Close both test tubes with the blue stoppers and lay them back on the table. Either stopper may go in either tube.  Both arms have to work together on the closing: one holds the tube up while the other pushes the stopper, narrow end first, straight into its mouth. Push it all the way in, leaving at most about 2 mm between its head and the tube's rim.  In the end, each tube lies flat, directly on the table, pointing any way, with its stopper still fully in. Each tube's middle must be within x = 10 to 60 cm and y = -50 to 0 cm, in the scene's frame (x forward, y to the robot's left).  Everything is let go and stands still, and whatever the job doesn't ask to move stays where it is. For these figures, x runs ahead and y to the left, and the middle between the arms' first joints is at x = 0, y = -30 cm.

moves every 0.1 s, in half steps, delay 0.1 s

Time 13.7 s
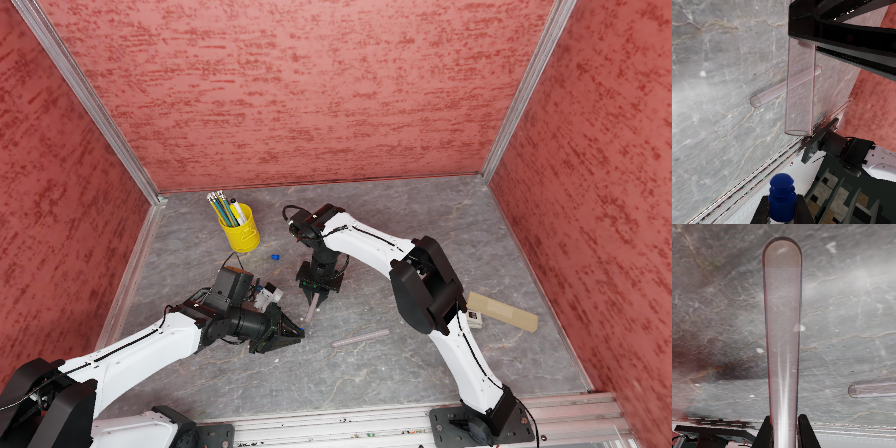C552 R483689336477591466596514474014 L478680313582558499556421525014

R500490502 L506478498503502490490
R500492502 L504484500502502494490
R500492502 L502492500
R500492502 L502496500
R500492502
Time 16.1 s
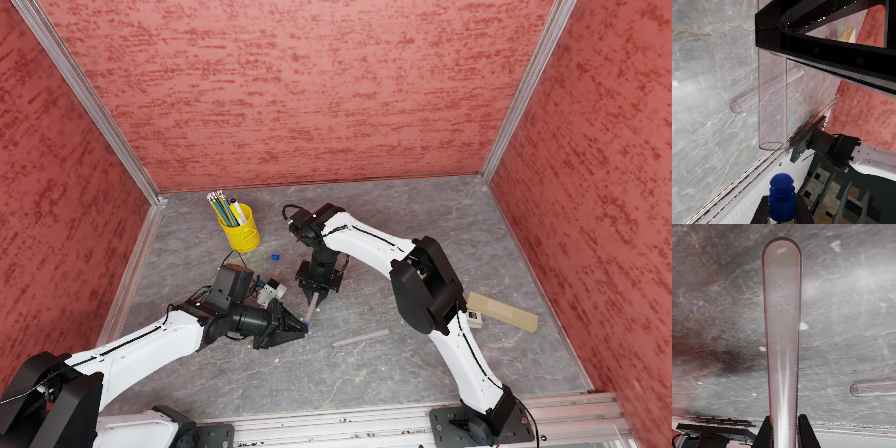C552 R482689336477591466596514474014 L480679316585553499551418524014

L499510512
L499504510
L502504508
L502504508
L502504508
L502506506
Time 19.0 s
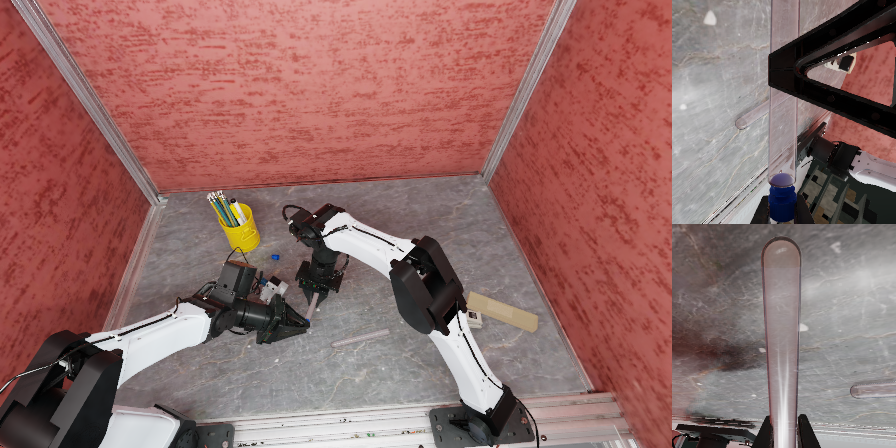C552 R482689336477591466596515474014 L481682319585553499551418526014

L500500504
L500500504
L500500504
L500500504
L500500504
L500500504
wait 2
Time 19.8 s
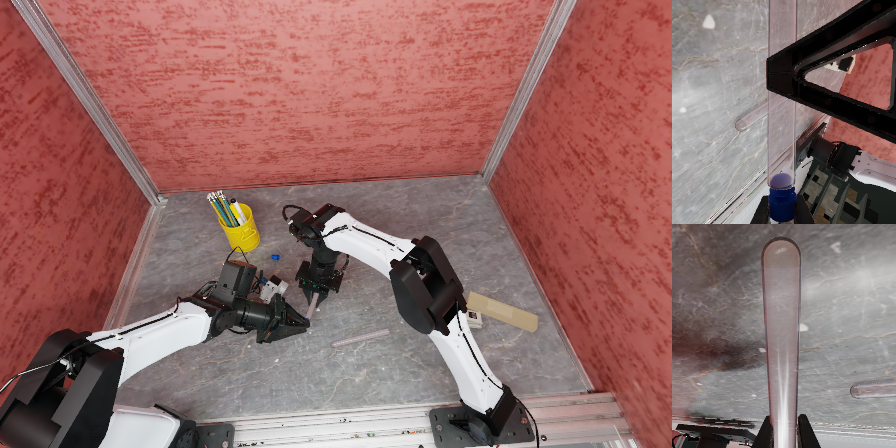C552 R482689336477591466595515474014 L481682320585553499551418525014

hold
hold
R500498498 L502502506502502498490
R498500496 L501504510504506496490
R498498494498500500490 L499504514506506496490
R497496492 L499502516508504498490
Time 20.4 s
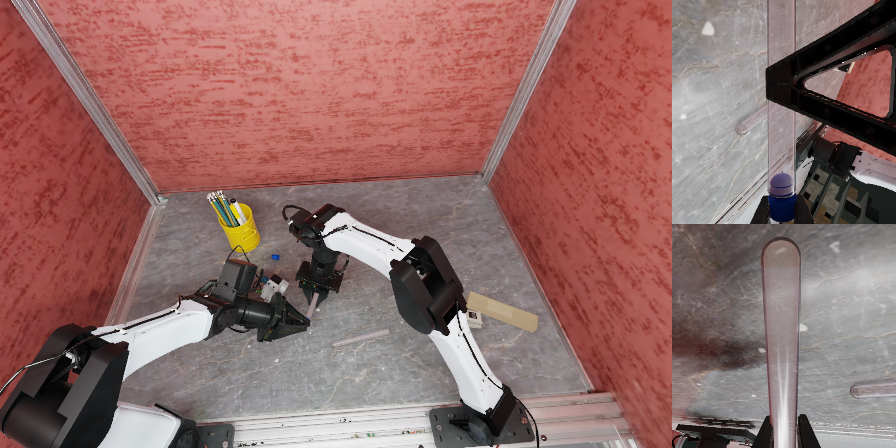C552 R482690336477591466595514474014 L481683321586552498551417523014

R497494490496498502490 L497500516508502500490
R497494486 L497500520510498503490
R495492484494498502490 L497500524510496503490
R495492482494498502490 L497500524510494503490
R497492482494498502490 L497500522510494503490
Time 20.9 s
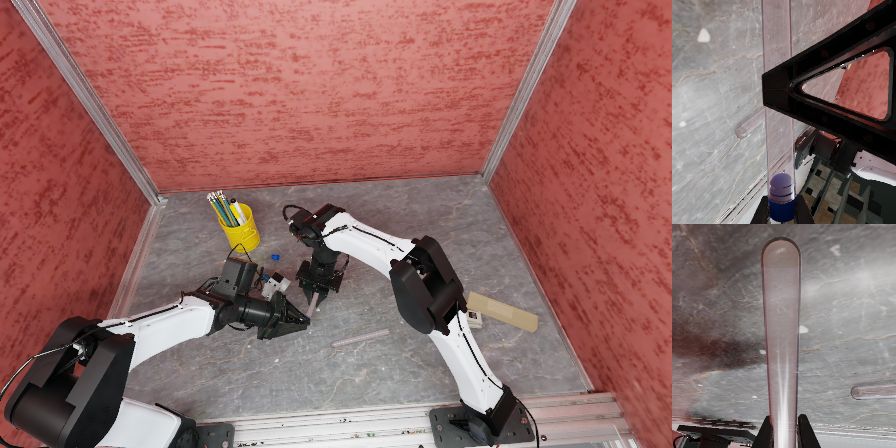C552 R482690337477591466595515474014 L481683321586551497550416521014

R497492482494498500490 L497500522510494503490
R497494482494498500490 L497498522510494503490
R497492482494498500490 L497498522510494503490
R497492482494498500490 L497500522510494503490
R497492482494498502490 L497500522510494503490
R497494482494498500490 L497500522510494503490
R497494482494498500490 L497500522510494503490
R497492482494498500490 L497500522510494503490
R497494482494498500490 L497500520510494503490
R497492480494498500490 L499498520508496502490
R497492478492496500490 L499498516508496502490
R497492476492496500490 L499498514506496502490
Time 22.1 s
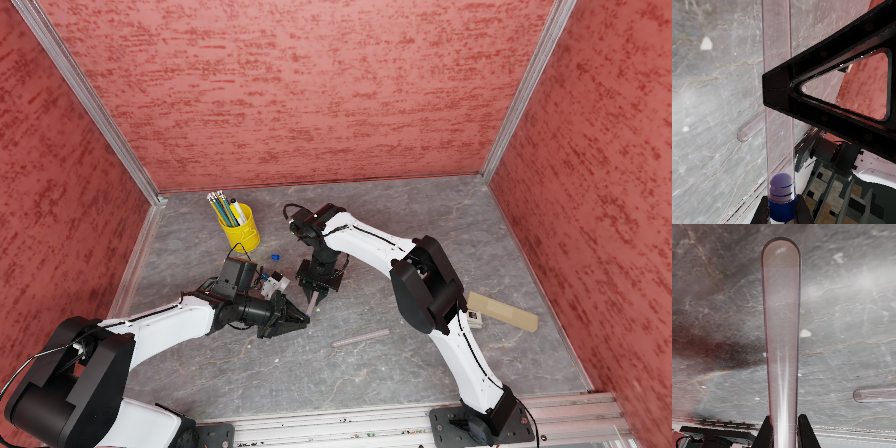C552 R482690338476591468595516473014 L480683322586551499550416520014

R500492474492496500490 L499498514506498502490
R500492474492496500490 L499496512506498500490
R500492474492496500490 L499496512506498500490
R500492474492496500490 L499496512506498500490
R500492474490496499490 L499498512506498502490
R500494474490496497490 L499498512506498502490
R500494474492496500490 L499498512506498502490
R500492474492496500490 L499496512506498500490
R500494474492496500490 L499496512
R500494474492496498490 L499496512
R499498488496498500490 L500498506502498500490
R500500500500500500490 L498500500500500500490
L498500500500500500522
L498500500500500500522
L500500500500500500518
R500502504 L501504482494504502500
R499502510 L502510474490504501500
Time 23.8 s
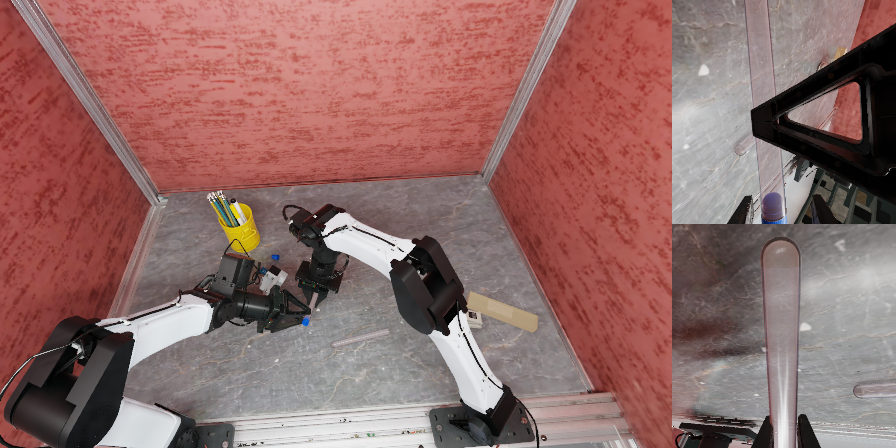C552 R482689336476591466595515473014 L480682326586551504550415517034

R499502510 L502510472488504501500
R499502510 L492502467488504501500
R499502510 L482494461486504501500
R499502510 L472490460492512505500
R499502510 L466486462499520512500
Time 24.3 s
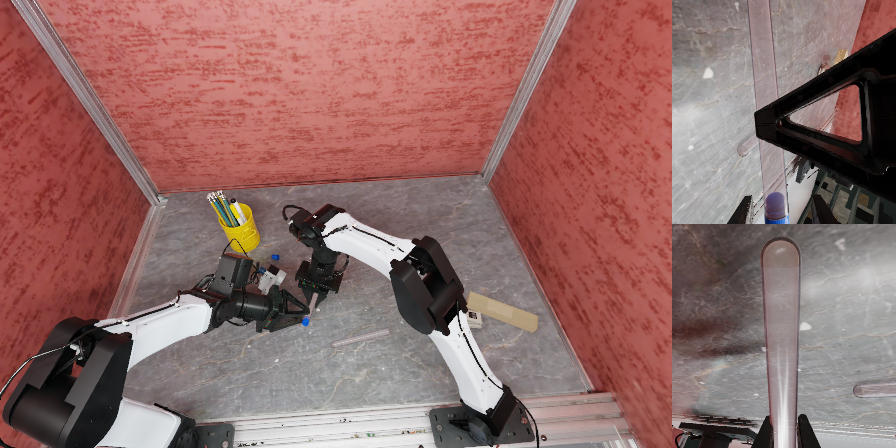C552 R482689336476591466595515473014 L477681327585553505552416515034

R499502510 L470490468503528514500
R499502510 L472496468505532518500
R511504517504508496490 L472508470503534520500
R521506523502514494490 L470522470501534522500
R544510541505522490490 L470526472497530522500
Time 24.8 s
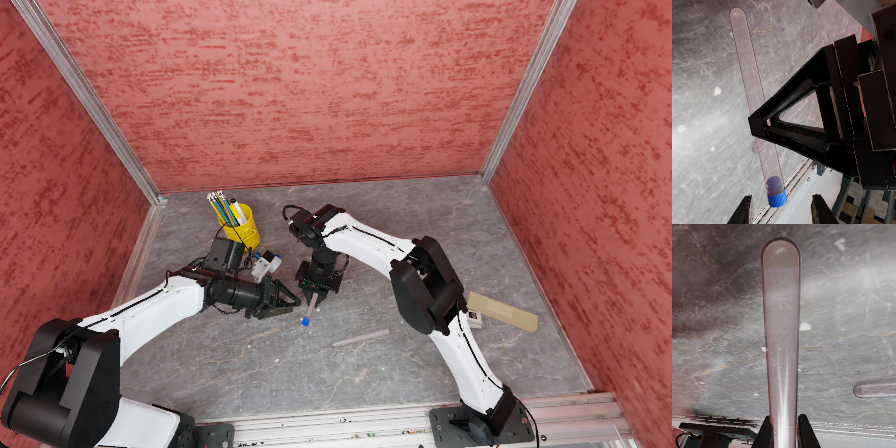C552 R482690336476591466595514472014 L473677331580560502560420495034

R563514554505526486490 L472524472497530520500
R566512560507526486490 L478518469495526516500
R568516562509524487490 L480518473495524516500
R570518560509524487490 L479518477495524516500
R563518552509520487490 L481516479493522514500
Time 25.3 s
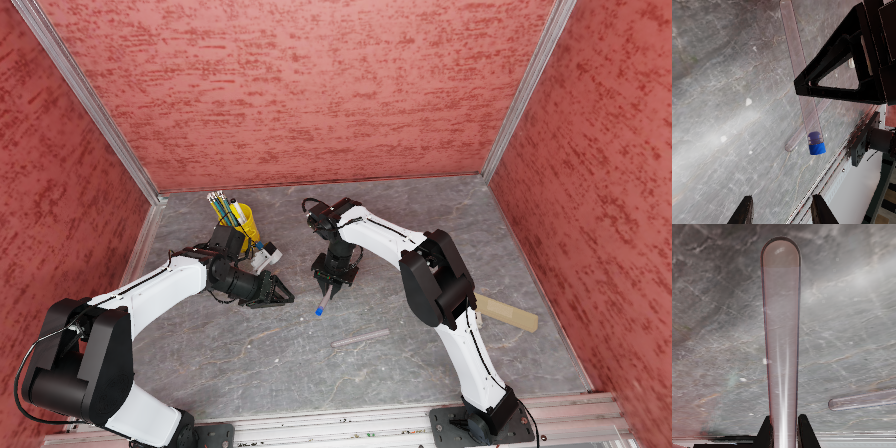C552 R494692344478593469591508459014 L469680335573569498567429480034

R567522556511522485490 L479516483493522514500
R571526558511524481490 L479518483495522516500
R561524550511522483490 L481516479491520513500
R550526541511522483490 L481518485493522516500
R540532533511522481490 L479520489495524516500
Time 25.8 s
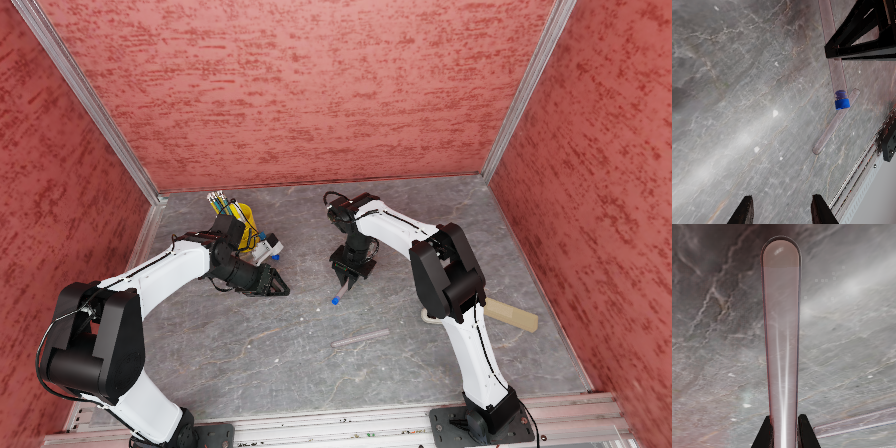C552 R505696352482595475585502447014 L465681341566575497570437466034

R523540519523518477490 L476522497497528518500
R511546515536512472490 L474522498499528520500
R503544510544508469490 L476522497499530520500
R491538509548504469490 L476522495499530520500
R487528509539506478490 L476524493499530520500
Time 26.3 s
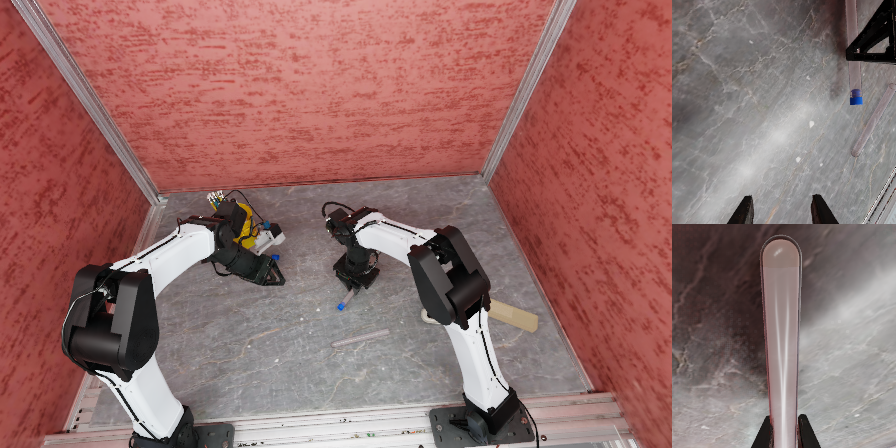C552 R507703349499600492582497444014 L460684351555584499570453447034

R489518509529508486490 L476524493499530520500
R488508507518508493490 L478524493499528522500
R488506501514506495490 L480524493499528522500
R486508495510504495490 L483524489499528520500
R487508489508504495490 L485524485499530520500
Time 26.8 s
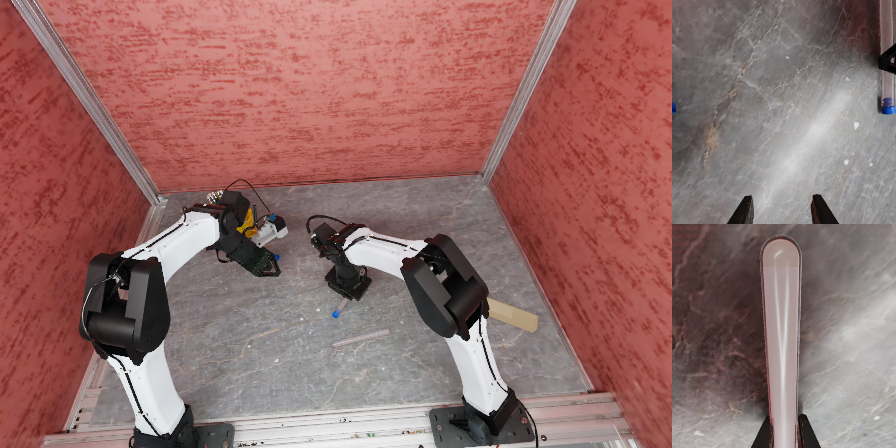C552 R504704347501600500582499442014 L456686359544590503567469433034

R487510487506504494490 L487522481499530520500
R489510485506504496490 L491522479499530520500
R495510492506504496490 L494518472493522516500
R496510494504504496490 L500518468491518513500
R496510496504504496490 L504518466489516511500
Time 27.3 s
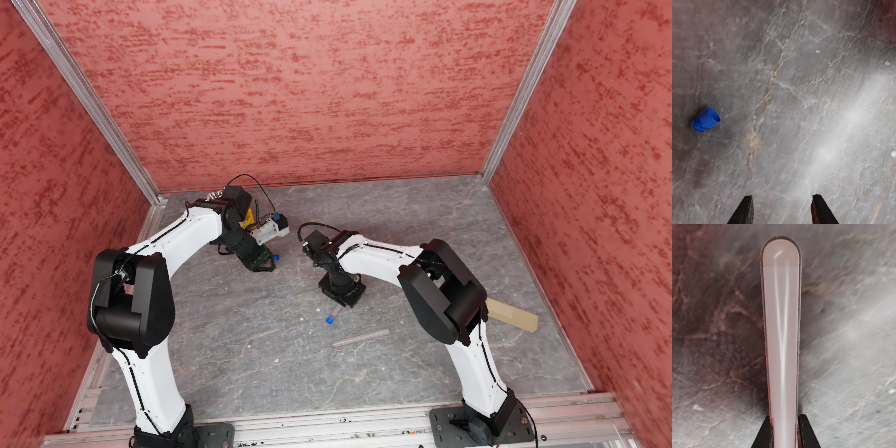C552 R501704344501600501581500442014 L452687363535594507561483422034

R494510494504502496490 L506518466489516509500
R496510494 L508516466488514507500
R494512494502502496490 L508516464488512505500
R495512492500502498490 L508514464486510505500
R495512492 L510514463486510503500
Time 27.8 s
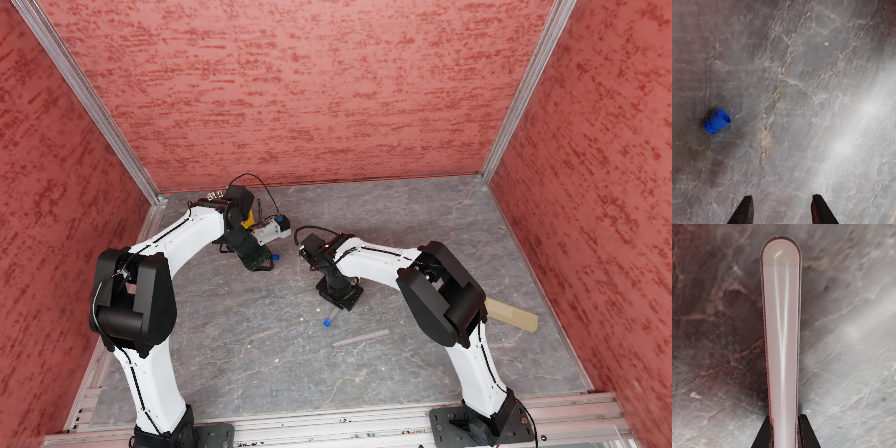C552 R499704342501600501581500441014 L452688365530595509557490418034

R496512494 L510514461484508503500
R500512496 L513514459484506501500
R502512500 L513514459482506501500
R502512500 L513514459482504499500
R502512500 L513514457482504499500
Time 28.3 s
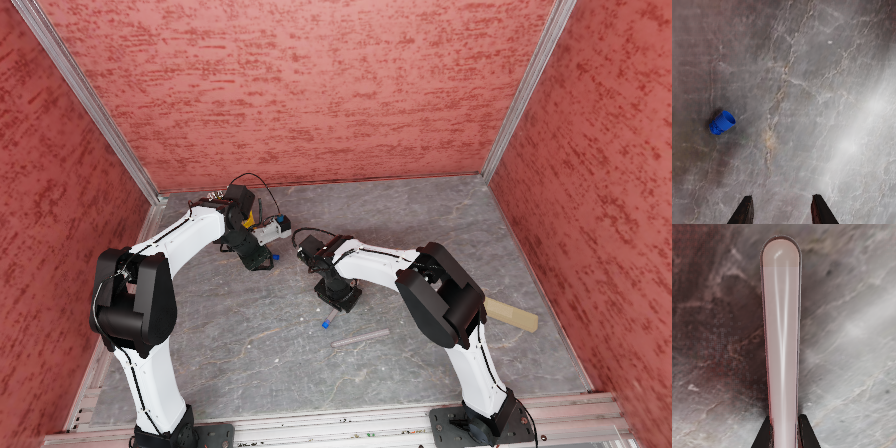C552 R498704341501600500581500441014 L451688365529595510556492417034

R502512502 L513514457480504499500
R502512500 L513514455480504499500
R502512500 L513514455480504499500
R502512502 L513514455480504499500
R504512502 L513514455480504499500
R502512502 L513514455480504499500
R502512500 L513514455480504499500
R502512502 L511514457480504499500
R502512502 L506512462482502499500
R502512502 L504510472488500499500
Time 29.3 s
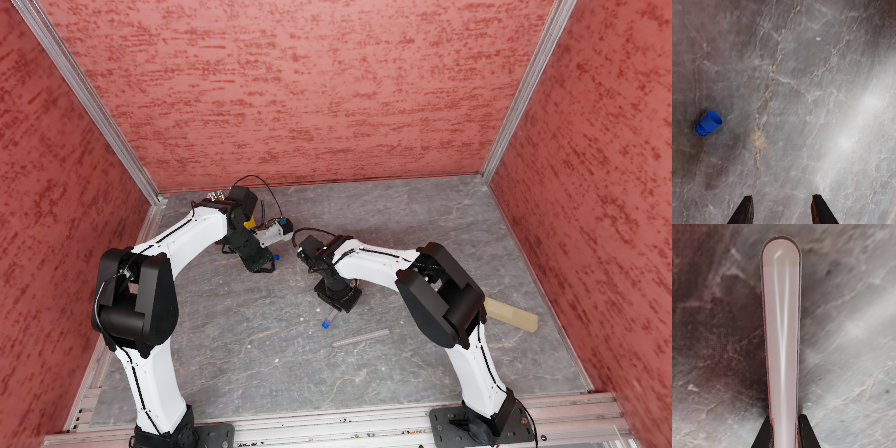C552 R498704341501600500581500441014 L453689362529596505554488417034

R502512502 L501506480490500499500
R502512502 L503504482492500500500
R502512502 L503504484492500500500
R502512500 L503504486494500498500
R504510500 L503504486494500498500
R504510500 L503504486494500498500
R504510500 L501504484494500500500
R504510500 L501504484492500500500
R504510500 L501504486494500500500
R504510500 L501504486494500500500
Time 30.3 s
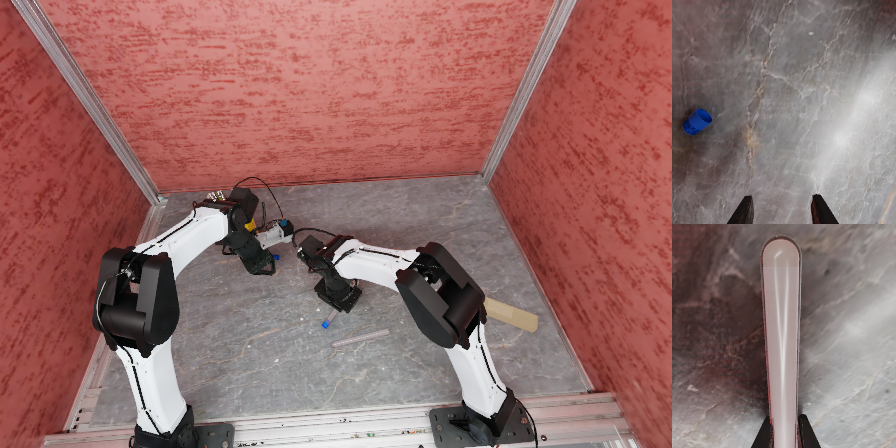C552 R498704341501600500581500441014 L453689361529596504554487417034

R504510500 L501504488
R504510500 L501504488
R504510500 L501504488
R504510500 L501504488
R504510500 L503504490
R504510500 L500504492
R504510500 L500502494
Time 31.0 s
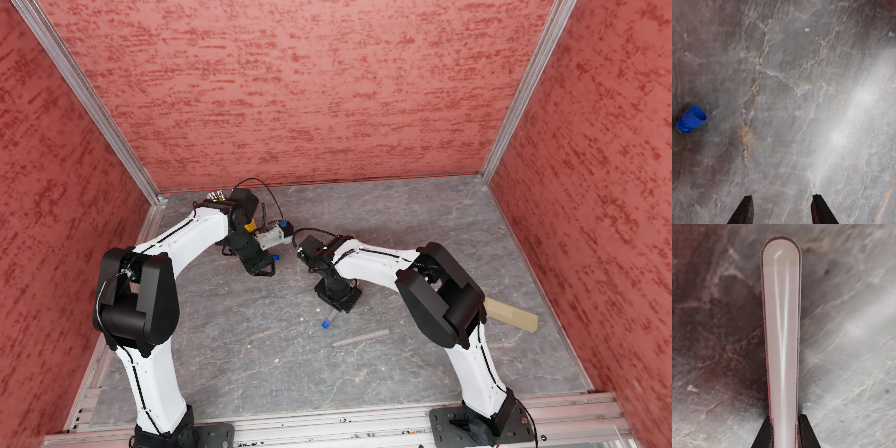C552 R498704341501600500581500441014 L453689361529596502554486417034

R504510500 L500502496
R504510500 L500502496
R504510500
R504510500 L500502498
R504508500
R504508500
R504508500
R504508500500500498514 L500500502502506504500
R504508500500500498506 L500500506503514508500
R504506500500500498517 L499498516507526516500
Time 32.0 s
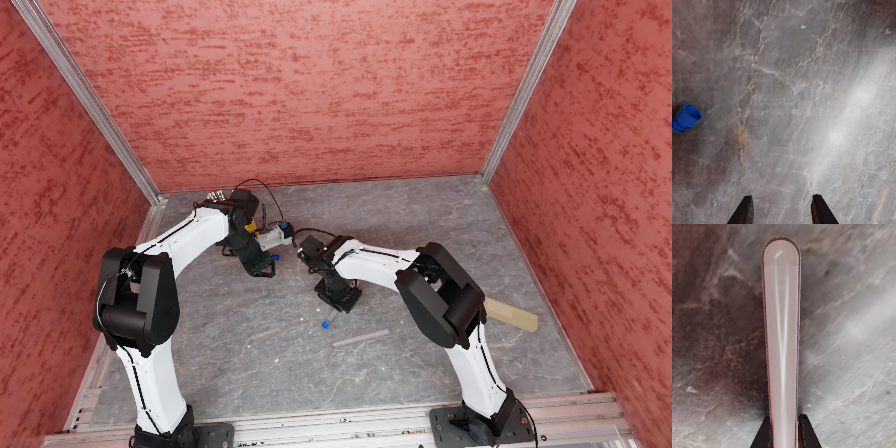C552 R499705341501600501581500441023 L454690359528596500551485415034

R502500500498500500509 L494494528512536525500
R502490498498500500511 L491488542514544529500
R496480504500500502505 L485486545514548531500
R496462504 L481488547512548533500
R494444506 L477492545510548535500
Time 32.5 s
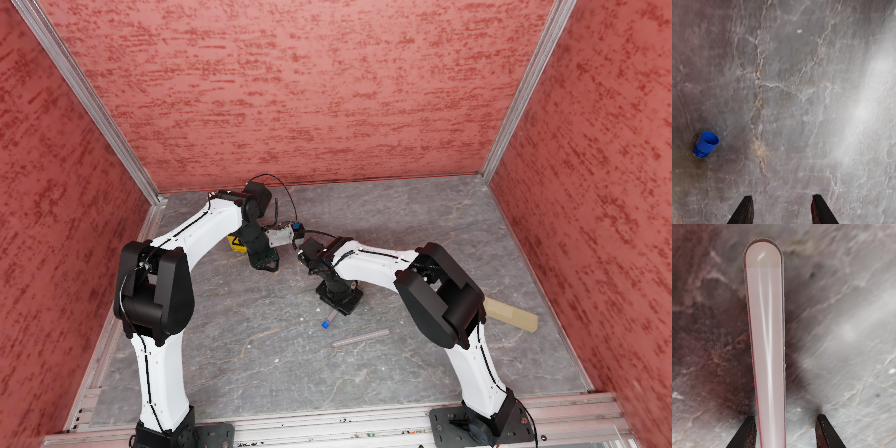C552 R500705340503600500581497441035 L455689366516599501531496405034

R507424490504512500500 L477494543508550537500
R522408475508522497500 L479494543506550536500
R522414473508522497500 L480494529504538528500
R537420460510524497506 L478496525502534526500
R549432451510526495506 L477496523500534526500
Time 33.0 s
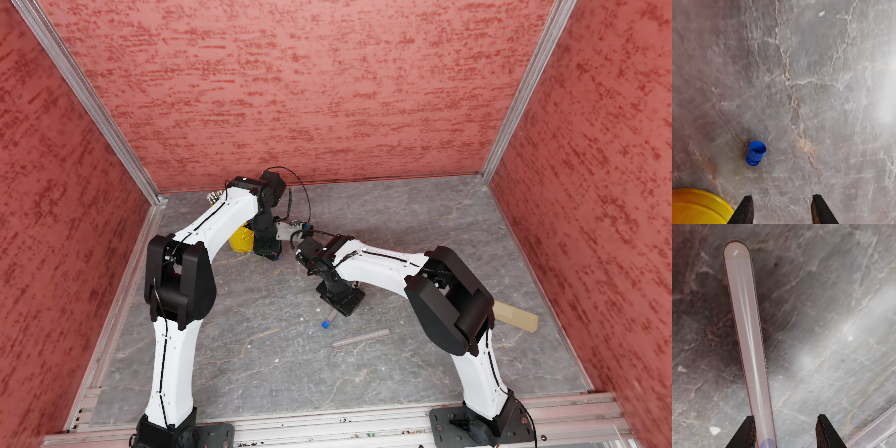C552 R503696336507600504574497433039 L454689374500600502504502400034

R555444447508526493500 L480496527503532524500
R549448453510526495500 L483500523503530524500
R540456462510526497500 L483502515501528524500
R540466464508524497500 L485502515501526522500
R534468470508520498500 L485500515501522520500
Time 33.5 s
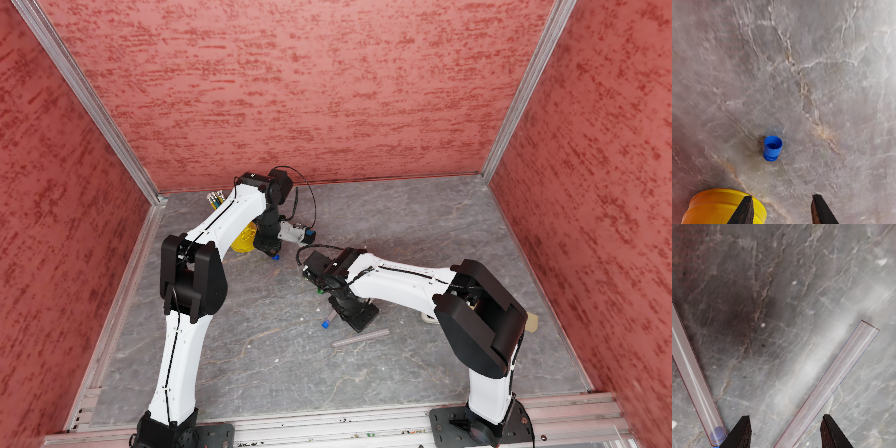C552 R511693327514599507565496424041 L453691378491600503487502401034

R525468478508518500500 L485498511501518516500
R519472485508514502500 L485500511501516514500
R513478491506512502500 L485502509501514514500
R510482493506512502500 L489504511503514514500
R506484494506510502500 L491506511503514512500
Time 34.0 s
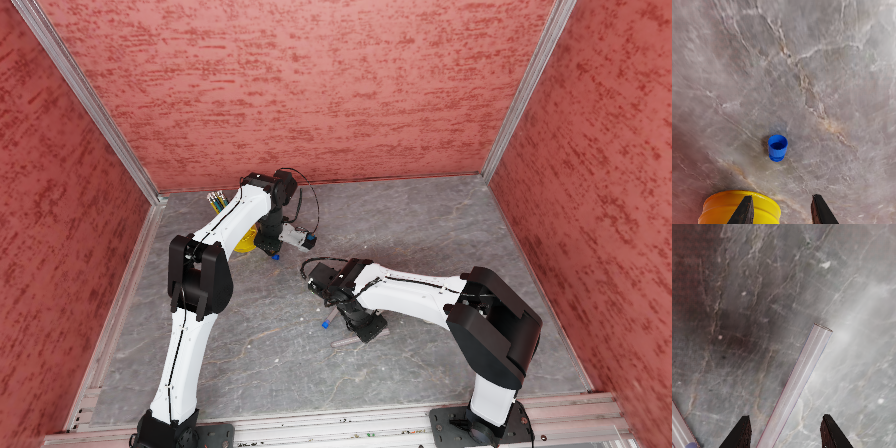C552 R516694323519598508558496419041 L452693379484599503477500403034

R504484494506510504500 L491504511503512512500
R502484494506508504500 L491506513503512512500
R500480498506506504500 L491504513503508510500
R498474502506504506500 L491500513503506508500
R498472504504502506500 L493494514506502506500
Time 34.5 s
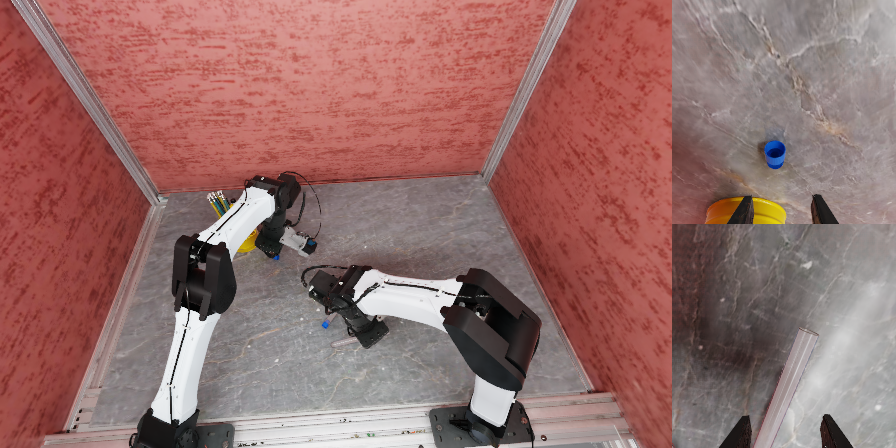C552 R517696322520598509555497417041 L452695379481598503472498404034

R498472502504502506500 L493490514506502504500
R498472502502502506500 L493492512506502504500
R498472502502502506500 L493492512506502504500
R498472502502500506500 L493492512506500504500
R498472502502500506500 L493492510506500504500
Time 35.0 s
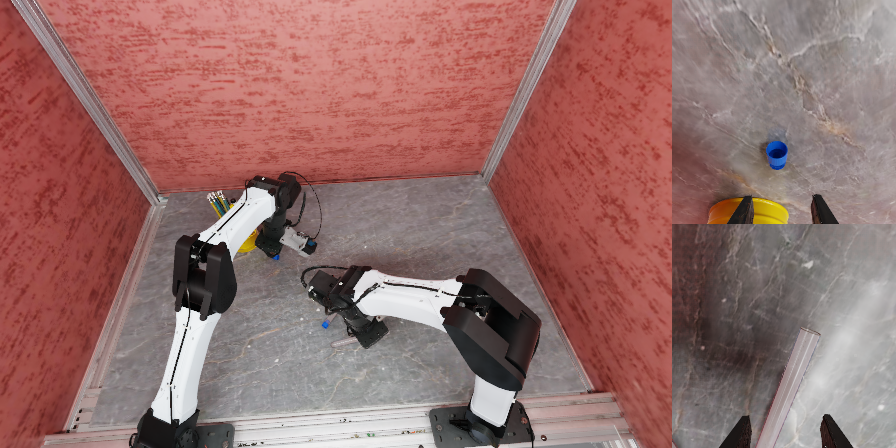C552 R516696322520598510554497416041 L452694379481598504472498404034

R498472502502500506500 L493492510506500504500
R498472502502500506500 L493492510504500504500
R498472502502500506500 L491492509504500504500
R500474500 L492492507504500504500
R502482500 L492492507504500504500
R502490498 L492492507504500504500
R500494498 L492494507504500504500
